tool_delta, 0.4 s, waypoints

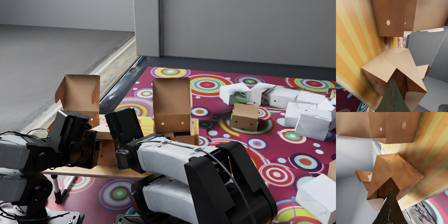R -118 493 658, -19 51 84, 12 86 -50, 0. L -206 504 675, 22 48 85, 12 -88 47, 0. Camera 579, 0 50 86, 100 0 0

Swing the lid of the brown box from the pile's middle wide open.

R508458495501499499500 L499496501502499501500
